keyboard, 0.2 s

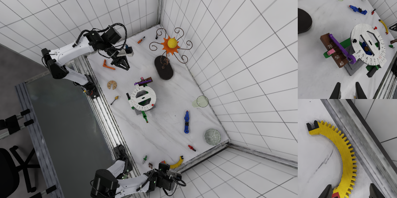R 127 925 -327, 50 86 -5, -10 1 -99, 52. L -139 735 332, 61 61 -50, -23 -48 -85, 20. Camera 976, 0 98 17, 100 0 0

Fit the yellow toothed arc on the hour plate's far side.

R> d6 f11 L> x1
